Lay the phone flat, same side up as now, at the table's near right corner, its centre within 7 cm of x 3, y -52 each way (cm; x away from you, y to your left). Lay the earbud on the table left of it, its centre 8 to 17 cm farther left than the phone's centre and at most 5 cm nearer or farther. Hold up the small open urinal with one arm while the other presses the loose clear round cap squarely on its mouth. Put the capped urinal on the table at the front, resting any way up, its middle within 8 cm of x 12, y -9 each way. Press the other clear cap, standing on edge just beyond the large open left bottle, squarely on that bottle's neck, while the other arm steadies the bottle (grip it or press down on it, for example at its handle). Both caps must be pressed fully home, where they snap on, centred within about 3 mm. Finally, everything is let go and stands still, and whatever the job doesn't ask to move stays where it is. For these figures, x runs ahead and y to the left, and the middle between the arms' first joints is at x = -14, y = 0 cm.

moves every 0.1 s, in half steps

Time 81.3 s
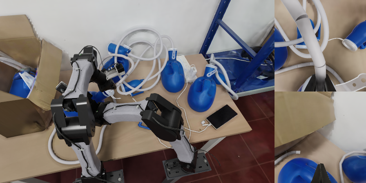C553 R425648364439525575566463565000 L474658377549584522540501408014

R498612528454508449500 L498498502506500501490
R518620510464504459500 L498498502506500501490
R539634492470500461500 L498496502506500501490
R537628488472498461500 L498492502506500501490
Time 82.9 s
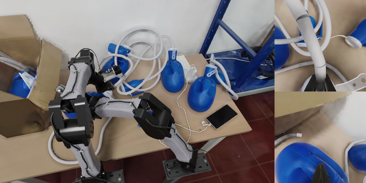C553 R424663366451551570559461570000 L471660377550583525539504408014

R540610486479498467500 L445546478481488522490
R537608488478498469500 L438552474478488526490
R539608488479498467500 L438554472476488527490
R539608488479498467500 L431560469473486529490
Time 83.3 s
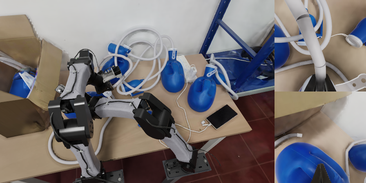C553 R424663366450551570560461570000 L470661377549583525539505408014

R539608488481498467500 L433558469473484529490
R539608488481498467500 L433558469473486529490
R541608489481498467500 L435558469473486529490
R541608489481498467500 L435558469473486529490
R541608489481498465500 L450546475479488522490
R541608489481498465500 L465534482484492517490
R524552501489500483500 L476524487487494512490
R508496512498502502500 L488514491492496507490
R510486512 L495508495495498505490
R510478510 L501504496496498501490
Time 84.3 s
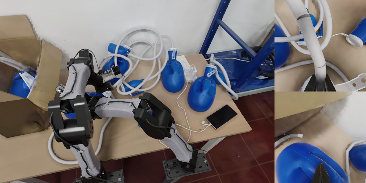C553 R424663366450551570560462571000 L470660377549583526540505408014

R510480508 L499504496
R510482508 L499506496
R508482510 L499506494495498503490
R508482510 L499506494495498503490
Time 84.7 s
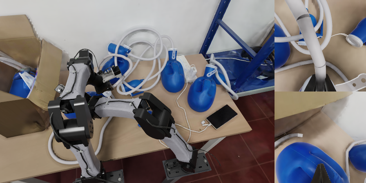C553 R424663366450552569559462571000 L470660377549583526540505408014

R510482510 L499506494493498503490
R508482510 L499506494495498503490
R508482510 L499506494493498503490
R508482510 L499506494495498503490
R508482510 L499506494493498503490
R508482510 L499506494495498503490
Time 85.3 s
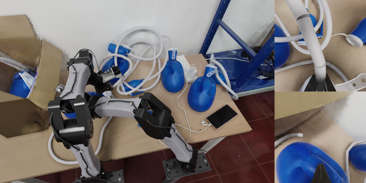C553 R424663366450553569559462571000 L470660377549583526540505408014

R508482510 L499506494495498503490
R507484508 L499506494495498503490
R507484508 L499506494493498503490
R505484505 L499506494493498503490
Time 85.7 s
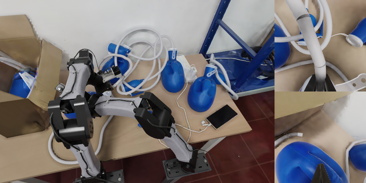C553 R425662366451554568559463572000 L470660377549583526540505408014

R505484505 L499506496495498503490
R505484505 L499506496
R505484505 L499504496
R503484503 L499506496
R503484503 L499506494495498503490
R502484500 L499506494495498503490
R502484502 L499506494493498503490
R502484500 L499506494493498503490
R502484500 L499506494495498503490
R502484500 L499506496
R502484500 L499504496
R502484500 L500502498498500502490
R502484500 L500500500500500500490
R502484500 L500500500500500500527
R502484500 L500500500500500500527
R502484500 L500500500500500500520
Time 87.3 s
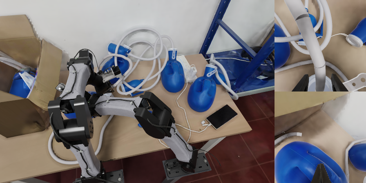C553 R425663367451554568559463572000 L470660377549583526540505408040

R502484500
R502484500
R502486500
R500486500
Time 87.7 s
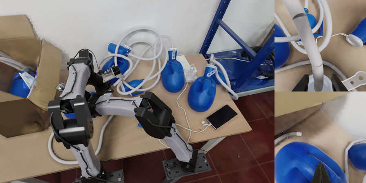C553 R425662367451554568559463572000 L470660377549583526540505408040

R500488502
R498488502 L497482495
R498488500 L493466492
R498488500 L485432493
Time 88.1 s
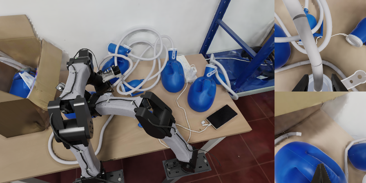C553 R425662367451554568559463572000 L470659377549583526539506408040

R498488500 L480400496
R498470500512496511500 L481396502
R496450499521494517500 L489420502490500498500
R504436482535488528500 L496470499479502495500
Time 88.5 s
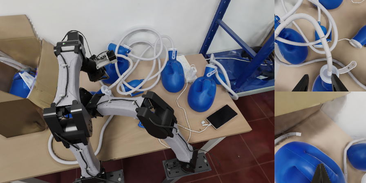C553 R427661366449551569559462571000 L467636381547580537539518410040

R503424468547482539500 L497508497470500496500
R527436440547482547500 L496530491470500496500
R542438421545484557500 L496532489476498497500
R572450415519494555500 L496530489480500498500
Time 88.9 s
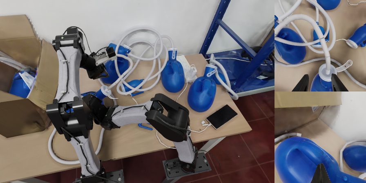C553 R437661359439534572559459570000 L467635380548582531539512409040

R593454422494504554500 L497528495484500499500
R607458441476514552500 L496526499486500497500
R611472452467518548500 L496526501488498497500
R593496457465516539500 L495526503488498497500
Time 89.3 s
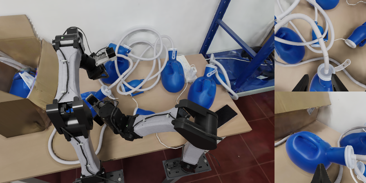C553 R455656350437528572570480569000 L467635380549582530539511408040

R578520460465512527500 L497526503488498497500
R556532467472508516500 L497526503488498497500
R543536471477506509500 L497526503488498497500
R523532478485502505500 L497526503488498497500
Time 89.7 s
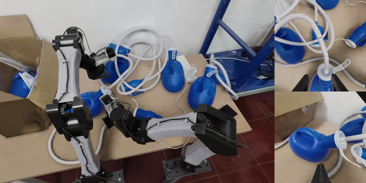C553 R464656346438531572575497567000 L467635380549582530539511408040

R510526484492500500500 L497526503488498497500
R503520486 L497526503488498497500
R501518486 L498522502490498498500
R501516488 L498510500494500499500
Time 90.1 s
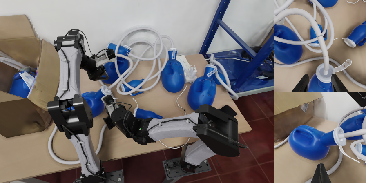C553 R465657346438533571575499566000 L466639380549583527539506408040

R499514487
R499514487 L500494498
R499514487 L500494498
R499514487 L500496498
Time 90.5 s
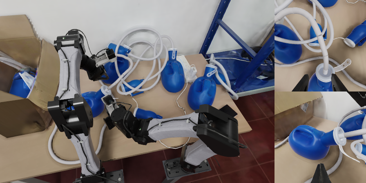C553 R465657346438533571575499566000 L466639380549583526539506408040

R499514487
R499514487
R499514487
R498512489
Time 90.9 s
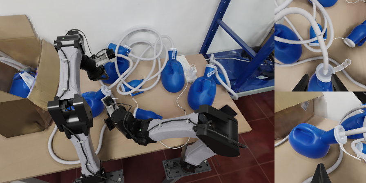C553 R466659345438534571575498566000 L466639380549583526539506408040

R497506493
hold
R498496502
R498496502
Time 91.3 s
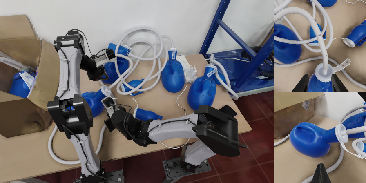C553 R465659344437534570574498567000 L466639380549583526539505408040

hold
hold
hold
hold
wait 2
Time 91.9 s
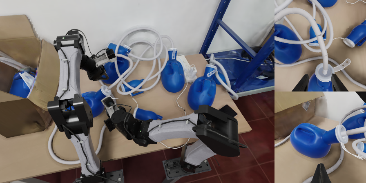C553 R465659344437533570574499567000 L466639380549583526539505408040

R500502500500500500540
R500502500500500500540
R500504500500500500540
R500504500500500500540
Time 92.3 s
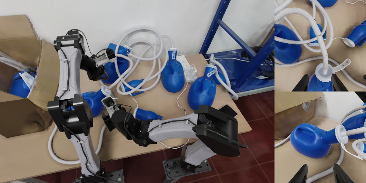C553 R465658344437533570574499567057 L466639380549583526539506408040

R500504500500500498534
R500504500498500498514
R500504500
hold
